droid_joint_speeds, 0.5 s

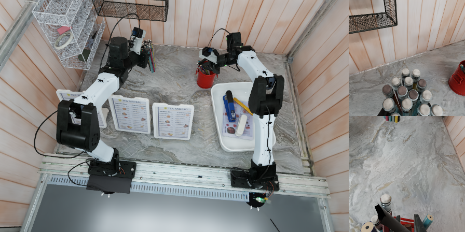R joints 13 137 120 -43 -52 -68, 508 -48 131, 11 84 -53, 98 -1 20, 16. L joints -7 85 61 5 18 5, 459 196 259, 85 -41 -33, -43 -90 1, 31. Camera -188 38 921, 46 2 -89, 8 -100 2

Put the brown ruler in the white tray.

[0.00, -0.01, 0.06, -0.06, -0.02, 0.00, 1.00, 0.00, 0.00, 0.00, 0.00, 0.00, 0.00, 1.00]
